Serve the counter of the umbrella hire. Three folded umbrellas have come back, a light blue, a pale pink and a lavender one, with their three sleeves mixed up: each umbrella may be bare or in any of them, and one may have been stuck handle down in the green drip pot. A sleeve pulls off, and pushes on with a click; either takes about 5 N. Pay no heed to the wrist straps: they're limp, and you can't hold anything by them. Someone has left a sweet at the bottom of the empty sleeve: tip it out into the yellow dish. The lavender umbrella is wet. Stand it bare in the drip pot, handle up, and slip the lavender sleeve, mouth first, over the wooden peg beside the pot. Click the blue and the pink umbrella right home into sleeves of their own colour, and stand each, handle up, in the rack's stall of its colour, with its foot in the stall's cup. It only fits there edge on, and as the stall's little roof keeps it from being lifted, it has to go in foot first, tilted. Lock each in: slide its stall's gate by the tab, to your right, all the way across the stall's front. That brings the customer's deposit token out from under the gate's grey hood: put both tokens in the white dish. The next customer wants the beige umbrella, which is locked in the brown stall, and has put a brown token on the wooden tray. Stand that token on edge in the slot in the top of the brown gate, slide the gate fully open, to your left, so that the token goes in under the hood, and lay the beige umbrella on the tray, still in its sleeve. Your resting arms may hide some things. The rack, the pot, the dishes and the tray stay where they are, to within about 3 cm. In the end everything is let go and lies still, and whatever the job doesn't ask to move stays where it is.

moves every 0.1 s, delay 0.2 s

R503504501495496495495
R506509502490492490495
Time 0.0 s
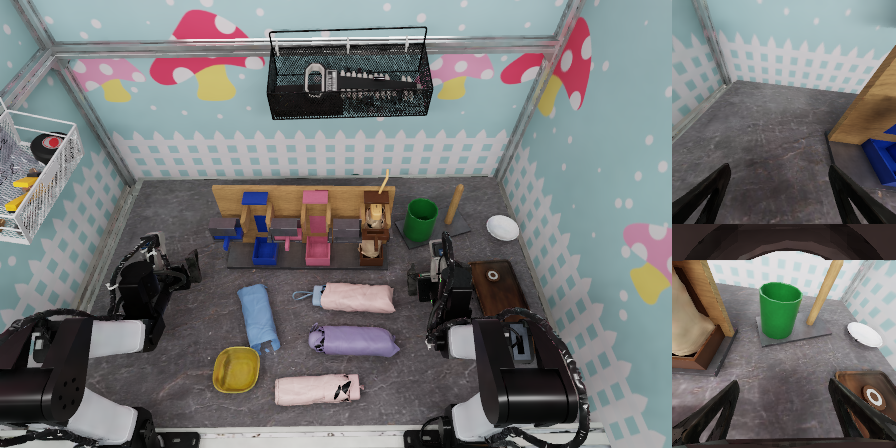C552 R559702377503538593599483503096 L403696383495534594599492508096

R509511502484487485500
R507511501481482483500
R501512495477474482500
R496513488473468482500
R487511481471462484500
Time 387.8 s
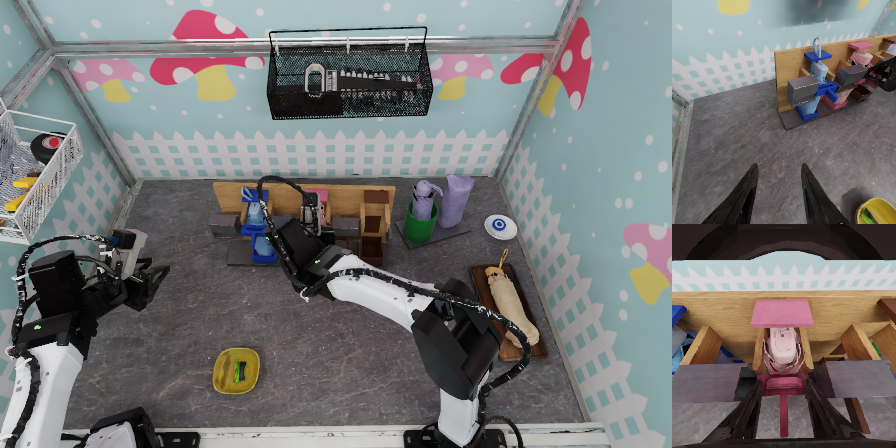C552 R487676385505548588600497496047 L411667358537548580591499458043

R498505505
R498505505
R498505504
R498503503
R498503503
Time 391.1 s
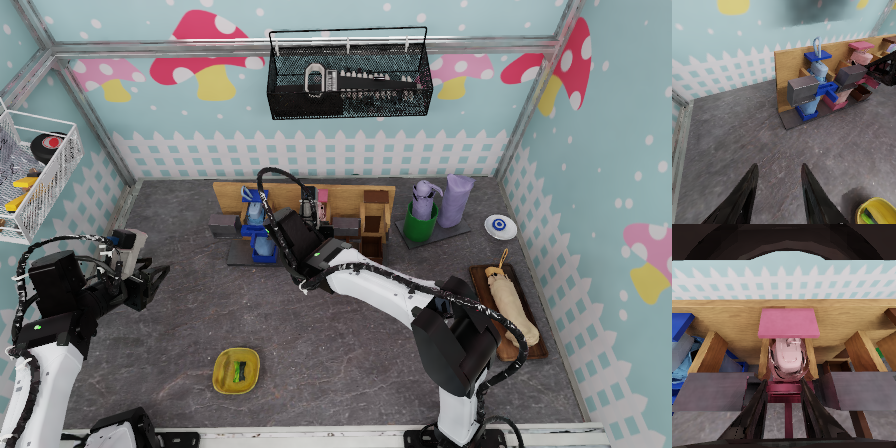C552 R486672387502549587600498498035 L411667358537548580591499458043

R513458472509502498490
R518453459509503498490
R538463472506505497490
R558476493503508496490
R577492511499511494490
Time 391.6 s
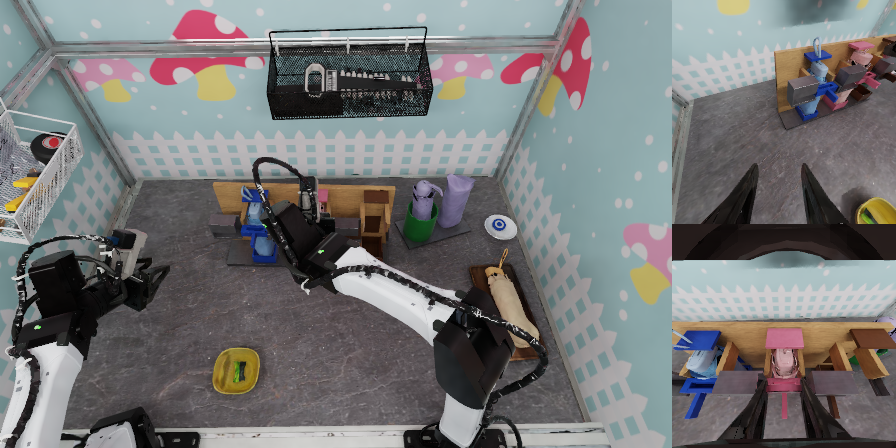C552 R487660381502544590600497499035 L411667358537548580591499458043

R585502517497511492490
R583503509495507492490
R580501503495504493490
R579499500496504494490
R579501500496504495490
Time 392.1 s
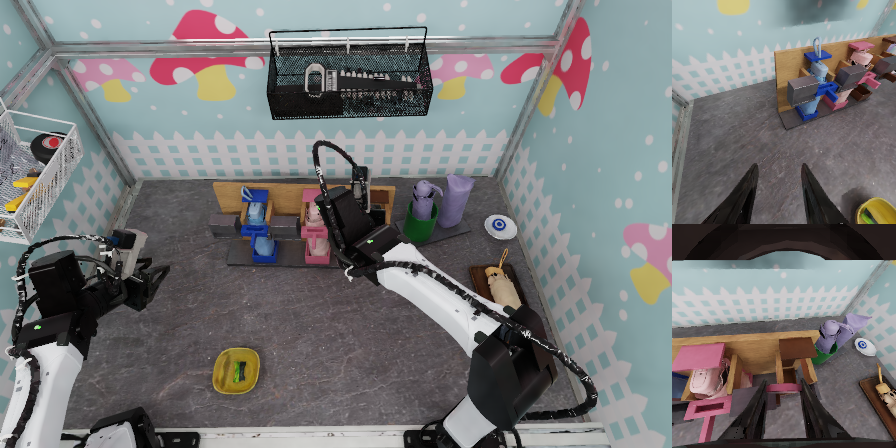C552 R518659386519547586598489484035 L411667358537548580591499458043

R576506503495504495490
R574509507494504495490
R571512513494504495490
R569514517494504495490
R568521521493504496490
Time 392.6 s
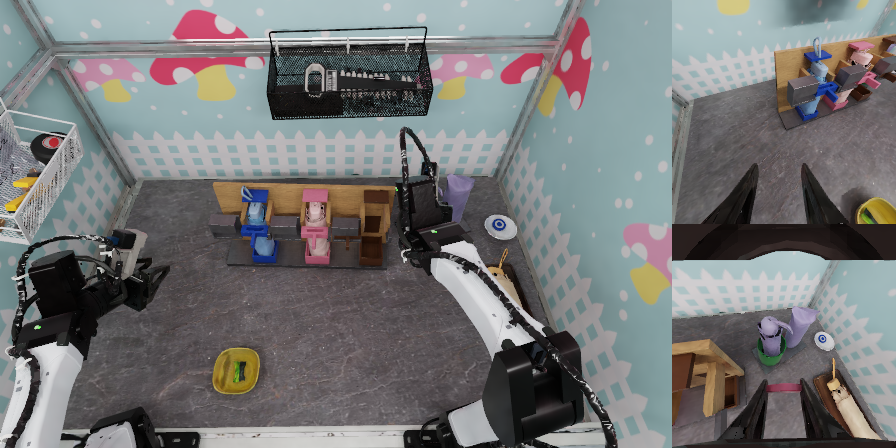C552 R554663389534554577594479473035 L411667358537548580591499458043

R567523523493504496490
R564519526494504498490
R561514528496505498490
R553518532496506499490
R547525532495507499490
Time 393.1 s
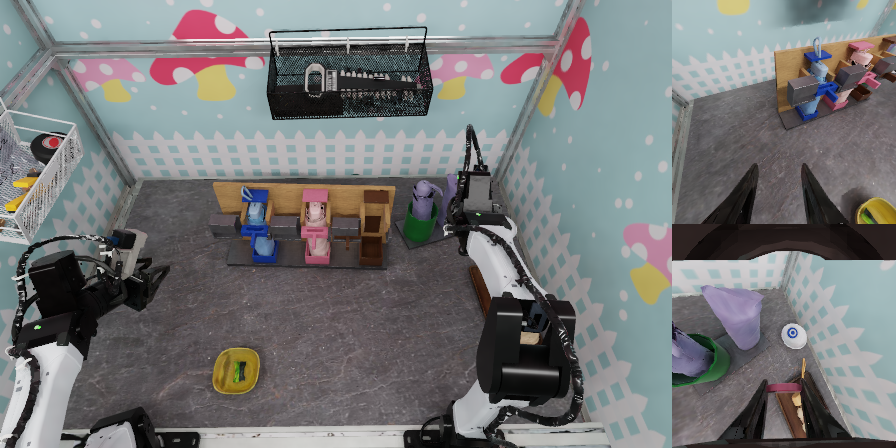C552 R586677395546564562589470465035 L411667358537548580591499458043

R540534532494508500490
R536540529493509500490
R532541524494508500490
R530541518495508499490
R525536513498506499490
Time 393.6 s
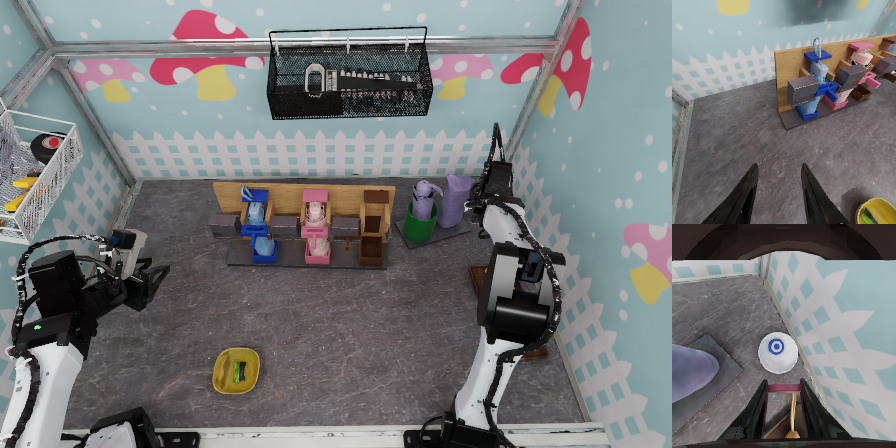C552 R605694408551570550585467460035 L411667358537548580591499458043

R522530512500505498490
R514518510503503498490
R509507510505502497490
R505500508505502497490
R504500506505502497490
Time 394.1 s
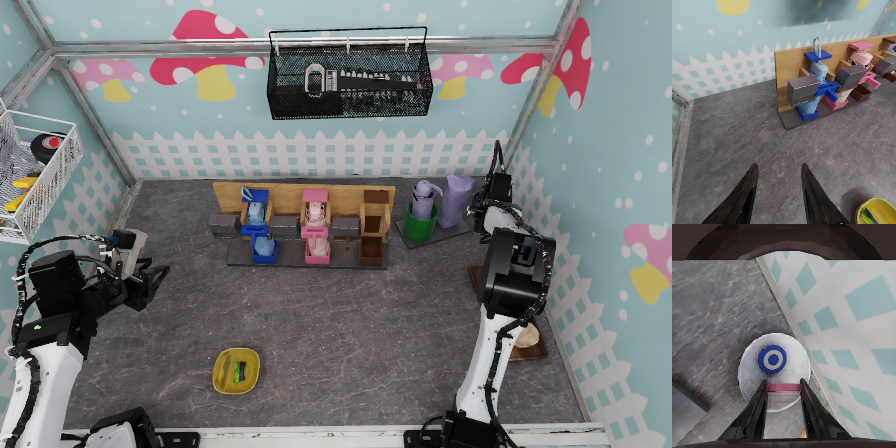C552 R613712412552575542584465459035 L411667358537548580591499458043

R503502503503502498490
R502503501502502498490
R502502499
R502501498
R501502498
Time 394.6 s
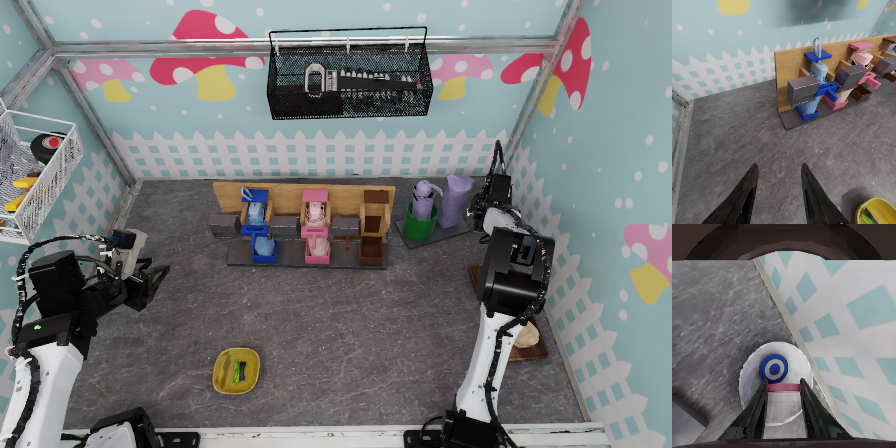C552 R614712414553573544584466457035 L411667358537548580591499458043

R501502497
R501502497
R501502497
R501502497
R501502497
R501502497
R501502497
hold
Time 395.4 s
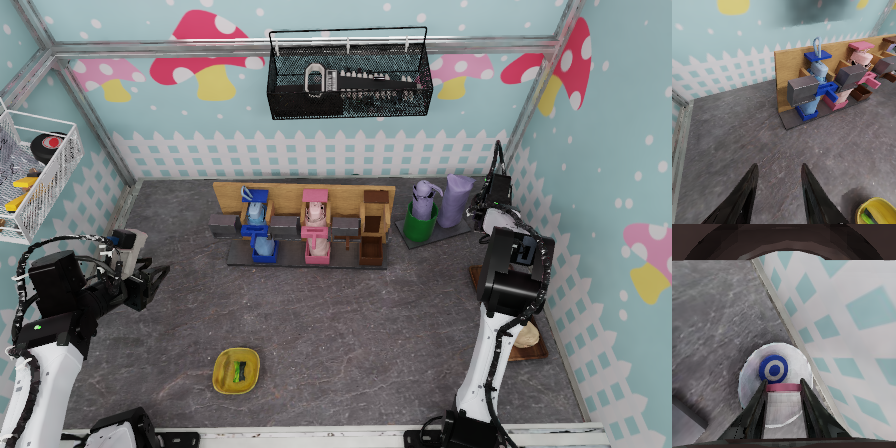C552 R614712414553572545583465457035 L411667358537548580591499458043

hold
R500498501
R499498501
R499498501
hold
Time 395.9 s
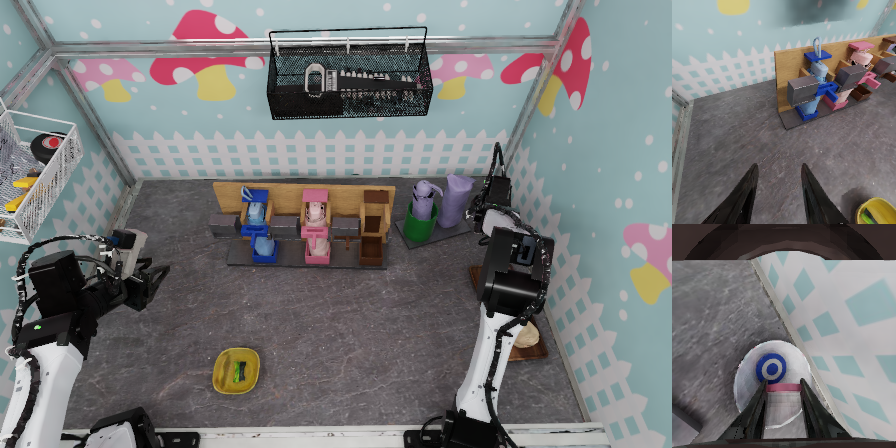C552 R615713413554572544582464456035 L411667358537548580591499458043

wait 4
R500499500500500500514
R500499500500500500514
R500499500500500500513
hold
hold
hold
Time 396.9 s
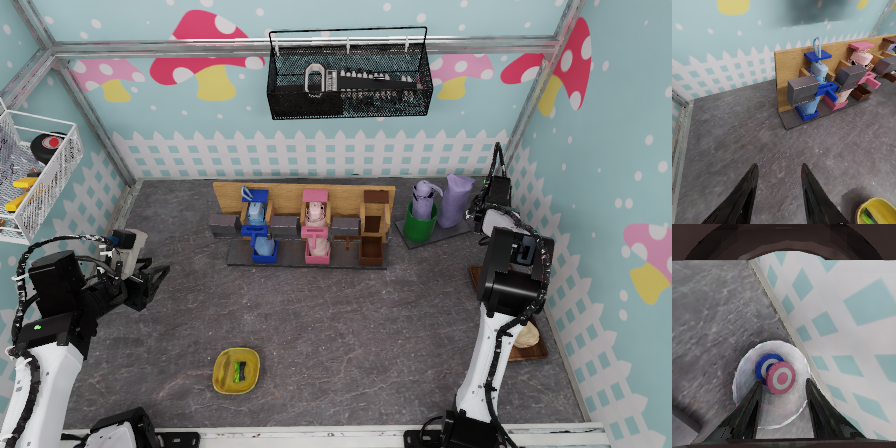C552 R615713413555571544582464455047 L411667358537548580591499458043

R494479496
R488460491
R481443484
R473428480
R466426475
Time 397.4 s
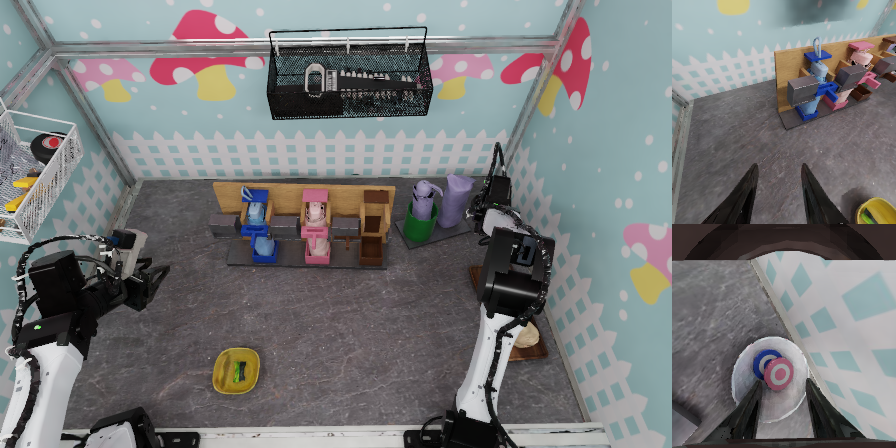C552 R614711411554573542582464456047 L411667358537548580591499458043

R462437467
R462452458
R464461454496501501500
R467463450496501501500
R469461448
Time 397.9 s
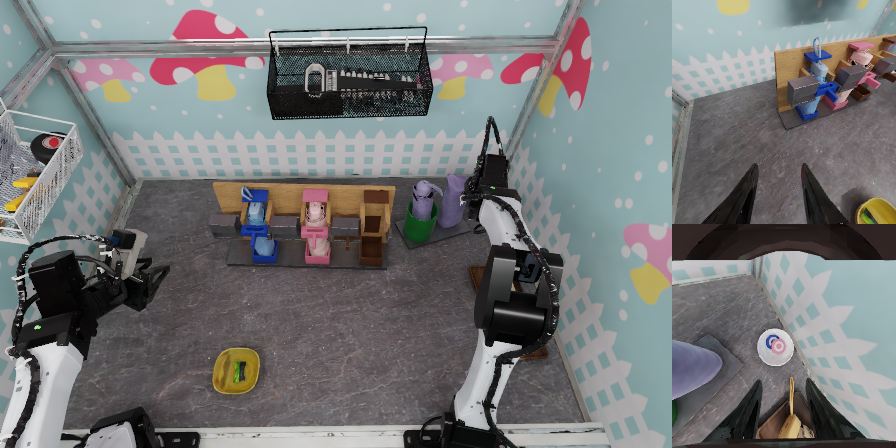C552 R601686403555570546582465455047 L411667358537548580591499458043

R479472461
R489484475
R498496486
R499502490497501500500
R499501492
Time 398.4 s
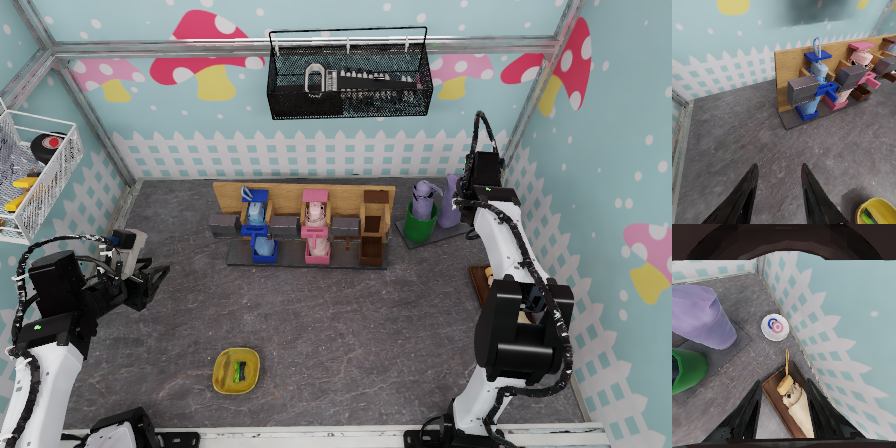C552 R592674391554570546582466455047 L411667358537548580591499458043

R499500493
R499500493
R499499493
R499498494
R499496495
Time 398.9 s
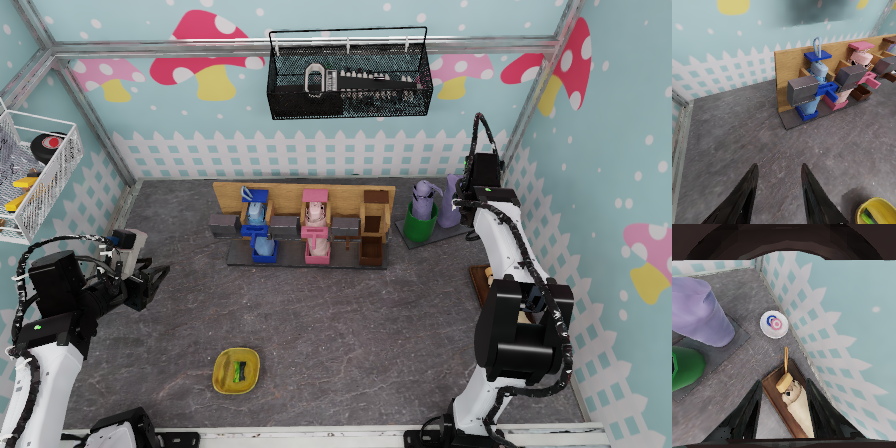C552 R592675390555571544582465455047 L411667358537548580591499458043

R499496496
R499496496
R499496496
R499496496
R499496496
R499496496
R499496496
R499495497
R499495498
R499497499
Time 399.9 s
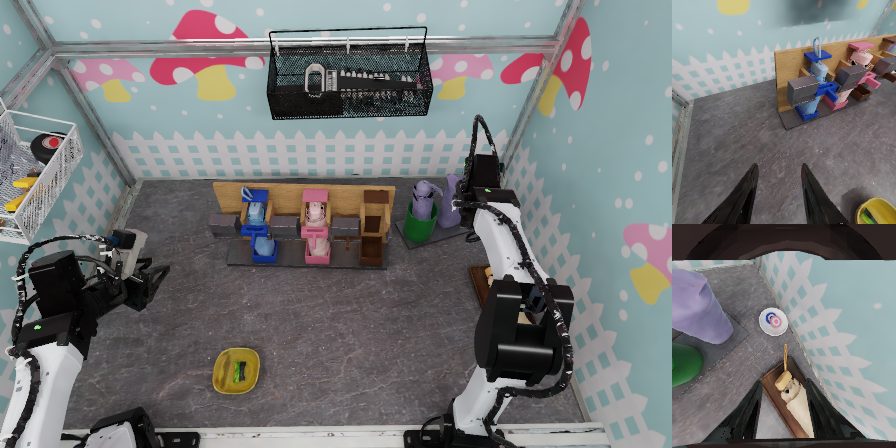C552 R592676389555572543582464455047 L411667358537548580591499458043

R499497500
R499497500
R499497500
R499497500
R499497500
R499497500
R499497500
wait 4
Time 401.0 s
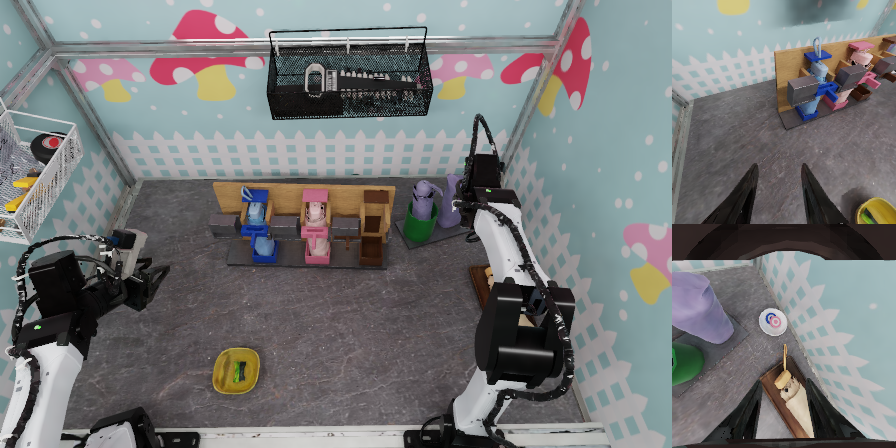C552 R591675389555571544582464455047 L411667358537548580591499458043

hold
hold
hold
hold
hold
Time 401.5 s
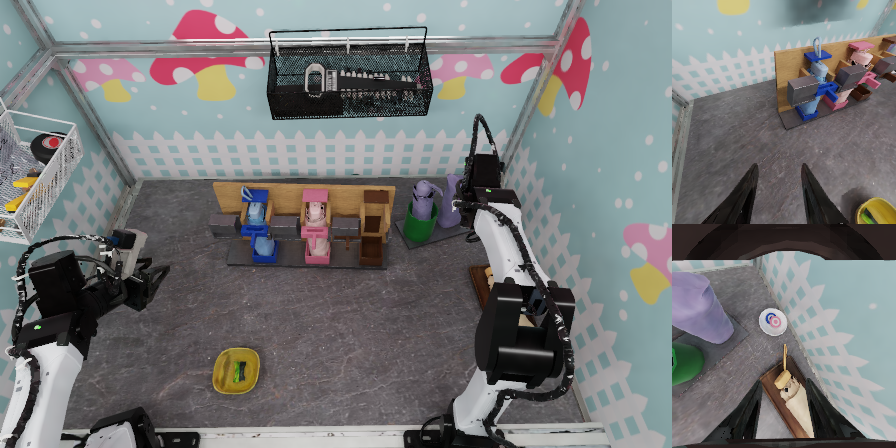C552 R591675389555571544582464455047 L411667358537548580591499458043

done
